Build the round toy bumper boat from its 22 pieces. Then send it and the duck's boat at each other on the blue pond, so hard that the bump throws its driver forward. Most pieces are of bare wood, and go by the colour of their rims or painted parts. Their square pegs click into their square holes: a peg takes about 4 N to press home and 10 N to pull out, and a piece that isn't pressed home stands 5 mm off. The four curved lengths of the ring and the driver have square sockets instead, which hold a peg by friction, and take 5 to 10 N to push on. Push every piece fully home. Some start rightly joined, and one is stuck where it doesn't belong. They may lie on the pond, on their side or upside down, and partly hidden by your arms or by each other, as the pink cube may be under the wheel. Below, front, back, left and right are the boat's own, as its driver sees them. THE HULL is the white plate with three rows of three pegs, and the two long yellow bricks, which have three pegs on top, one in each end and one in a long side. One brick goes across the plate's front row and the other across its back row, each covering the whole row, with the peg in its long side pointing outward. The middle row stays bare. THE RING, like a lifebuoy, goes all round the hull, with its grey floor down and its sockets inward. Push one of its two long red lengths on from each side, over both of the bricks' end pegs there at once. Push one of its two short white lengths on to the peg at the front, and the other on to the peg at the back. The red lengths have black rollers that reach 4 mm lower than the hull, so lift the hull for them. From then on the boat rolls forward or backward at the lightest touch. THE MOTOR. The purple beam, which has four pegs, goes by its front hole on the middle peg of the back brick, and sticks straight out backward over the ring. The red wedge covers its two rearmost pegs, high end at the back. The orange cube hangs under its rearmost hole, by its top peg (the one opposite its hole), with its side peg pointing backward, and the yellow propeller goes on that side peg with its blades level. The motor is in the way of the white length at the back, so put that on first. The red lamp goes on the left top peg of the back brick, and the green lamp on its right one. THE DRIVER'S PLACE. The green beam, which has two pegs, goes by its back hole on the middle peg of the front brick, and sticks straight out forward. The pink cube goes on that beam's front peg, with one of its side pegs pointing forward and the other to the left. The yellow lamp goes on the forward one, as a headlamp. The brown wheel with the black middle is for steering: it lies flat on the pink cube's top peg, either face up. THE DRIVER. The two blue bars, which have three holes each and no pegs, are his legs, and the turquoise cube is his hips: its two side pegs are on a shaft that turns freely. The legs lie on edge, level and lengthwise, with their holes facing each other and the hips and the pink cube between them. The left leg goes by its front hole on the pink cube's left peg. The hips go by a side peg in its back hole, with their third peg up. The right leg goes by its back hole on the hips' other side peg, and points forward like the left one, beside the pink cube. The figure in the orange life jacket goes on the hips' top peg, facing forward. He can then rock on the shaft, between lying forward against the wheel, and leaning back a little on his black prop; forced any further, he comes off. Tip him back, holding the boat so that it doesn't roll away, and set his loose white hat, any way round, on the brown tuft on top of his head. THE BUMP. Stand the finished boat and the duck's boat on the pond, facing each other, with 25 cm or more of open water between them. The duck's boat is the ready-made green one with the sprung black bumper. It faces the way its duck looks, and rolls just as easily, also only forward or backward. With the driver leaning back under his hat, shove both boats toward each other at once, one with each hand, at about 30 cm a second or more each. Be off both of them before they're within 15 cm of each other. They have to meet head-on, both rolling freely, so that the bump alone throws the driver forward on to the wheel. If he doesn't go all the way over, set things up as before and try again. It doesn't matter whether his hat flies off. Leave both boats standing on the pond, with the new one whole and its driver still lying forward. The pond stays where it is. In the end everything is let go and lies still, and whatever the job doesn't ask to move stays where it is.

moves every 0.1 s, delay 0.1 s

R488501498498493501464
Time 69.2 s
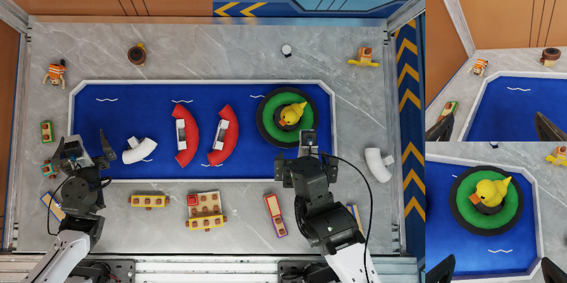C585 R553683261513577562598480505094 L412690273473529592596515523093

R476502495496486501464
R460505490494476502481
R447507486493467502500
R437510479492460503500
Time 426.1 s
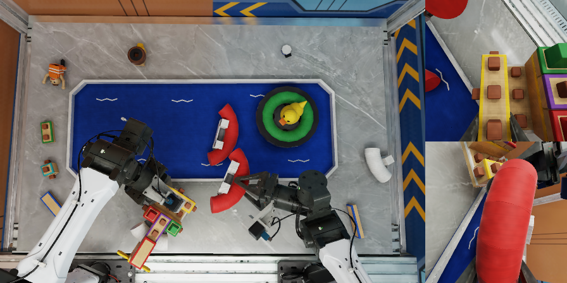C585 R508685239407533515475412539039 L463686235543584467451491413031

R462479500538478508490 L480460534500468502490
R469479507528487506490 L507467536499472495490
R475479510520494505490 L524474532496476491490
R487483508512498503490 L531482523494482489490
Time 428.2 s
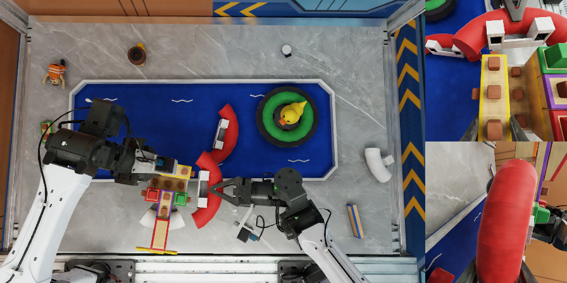C585 R496681238403523503477403506039 L465676249555582482486488402031

R500495506 L505488502501498496490
R500495506 L505488502502498496490
R501495507 L505488502502498496490
R501495507 L505488502502499496490
R500495507 L505488501502499496490
R500495506 L504488501501499496490
R500495506 L504488501501499496490
R500495506 L505488501501499496490
R500495506 L505488501501499496490
R500495506 L505489500501499496490
R500495506 L505489500501499496490
R500495505501503499490 L505489500501499496490
R500496504500504498490 L505489500501499496490
R500497504500505498490 L504489500501499496490
R500497502499505497490 L504490501501499497490
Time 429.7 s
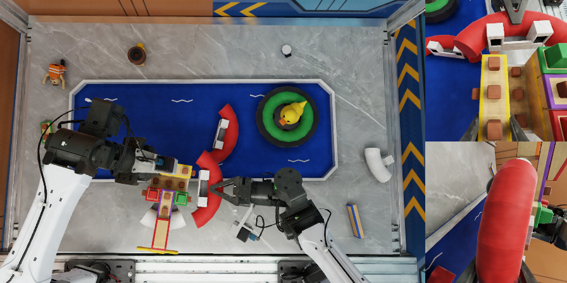C585 R496681238403524505476403506039 L466675250556581482486488402031

R501497503500504498490 L503491501501499498490
R502497504500503499490 L502492500
R502498505 L501493500
R502498504 L501494499
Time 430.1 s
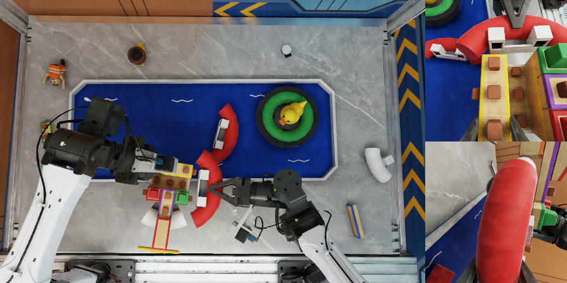C585 R496681238403525506475403506039 L466675250557580483487489402031

R502498504 L501494499
R502498504 L501494499
R502498504 L501494499
R501498503 L501494499
R501498503 L501494499
R501498503 L501494499
R501498503 L501495499
R501498503 L501495499
R501498503 L500496498
R501498503 L500497498
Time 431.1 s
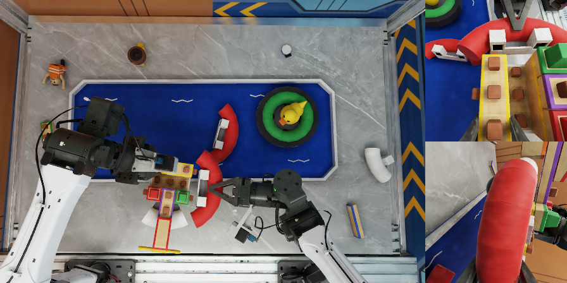C585 R496681238403525506475403506039 L466674250557580483487489401031

R501498503 L500497498
R500498502 L500497498
R500497502 L499497498
R500496502 L500497498
R500496502 L500497498
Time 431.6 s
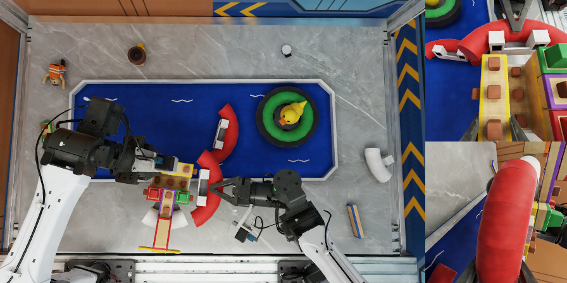C585 R496681238404526506475404507039 L466674250558580483487489401031

R500496501 L500497498
R500496501 L499497498
R500496501 L499497498
R500496501 L500497498
R500496501 L500497498
R500496501 L500497499
R500497501 L500497499
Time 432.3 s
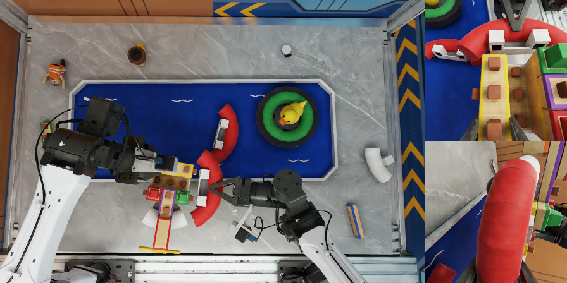C585 R497681238404526507475403507039 L466674250558580483487488401031

L500497499
L500497499
L499497499
R499499503500501500490 L500497499
R498497506500502500490 L500497499
R496498505 L500498499
